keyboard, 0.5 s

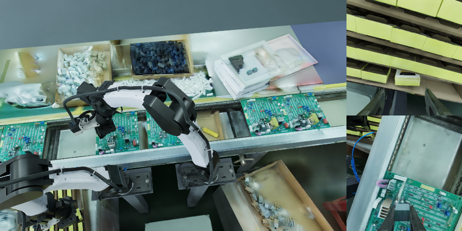R -280 792 363, -35 91 -21, -46 3 89, 18. L -404 998 93, 2 100 -2, -51 2 86, 54. Camera 1106, 0 87 49, 100 -1 0

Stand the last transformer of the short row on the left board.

R> d1 f21 s2 x13 L> s1
